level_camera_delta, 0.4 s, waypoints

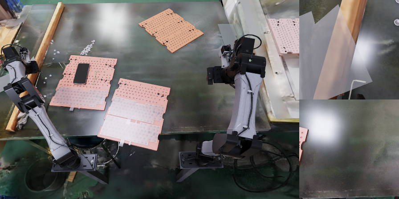R 302 626 475, 0 88 47, 100 0 1, 92. L -697 871 727, -15 79 59, 97 0 25, 15. Camera 932, 1 86 51, 100 -1 0

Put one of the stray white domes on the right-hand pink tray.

R500500500 L504514551522496505499
